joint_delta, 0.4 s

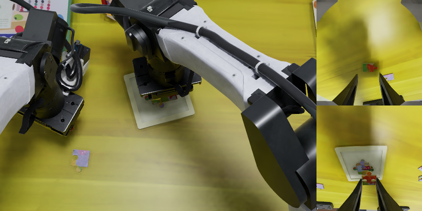R joints 38 115 86 -64 0 25, 287 -4 45, -4 -3 -100, 22 -97 2, 28. L joints -10 90 52 -54 0 17, 241 189 36, -1 0 -100, -44 -90 0, 45. Camera 1 0 853, 31 1 -95, 0 -100 -2

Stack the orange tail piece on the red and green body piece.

R513514533502504483495 L500500500500500500501
